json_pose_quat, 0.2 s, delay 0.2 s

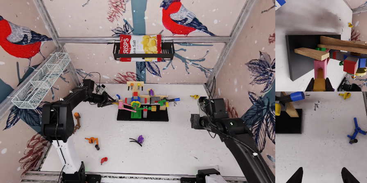R 249 -288 214, 60 0 -80, -1 -100 0, 58. L 429 187 135, 26 -76 -59, -1 -61 79, 16. Camera -120 -6 802, 70 4 -72, 3 -100 -2
{"right": {"position": [0.249, -0.288, 0.214], "rotation": [0.000, 0.948, -0.006, 0.317], "gripper": 0.058}, "left": {"position": [0.429, 0.187, 0.135], "rotation": [0.436, 0.890, 0.054, 0.119], "gripper": 0.016}}

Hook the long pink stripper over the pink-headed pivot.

{"right": {"position": [0.249, -0.288, 0.213], "gripper": 0.059}, "left": {"position": [0.435, 0.193, 0.124], "rotation": [0.593, 0.795, 0.065, 0.112], "gripper": 0.000}}
